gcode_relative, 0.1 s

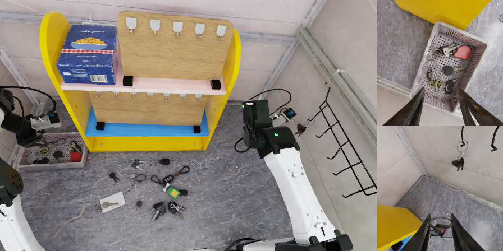R 359 -372 316, 51 -61 -60, -84 -52 -17, 35. L 459 425 118, 15 -26 -95, -92 -39 -4, 57. Camera 1 2 861, 57 -16 -81, -9 -99 14

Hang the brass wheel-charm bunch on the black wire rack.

T1 G91 G1 X-2.2 Y-22.6 Z3.8 A-4.1 B2.2 C-5.3 S25.0
T2 G91 G1 X2.9 Y11.0 Z-7.0 A2.6 B0.9 C-0.1 S61.3
